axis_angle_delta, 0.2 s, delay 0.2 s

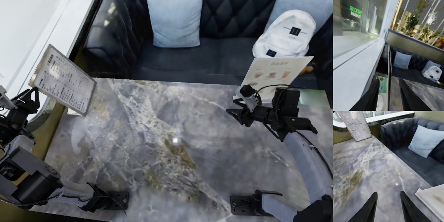R 345 -211 200, 53 67 -52, 78 -63 -2, 49. L 379 584 267, 100 -8 -2, -7 -94 34, 43. Camera 5 -5 847, 44 7 -89, 3 -100 -6

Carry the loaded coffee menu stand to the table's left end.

right position: 0.0 0.0 0.0; gripper: 4.8
left position: -2.4 -0.5 1.0; rotation: 0.54 -0.84 0.01 0.7; gripper: 4.4
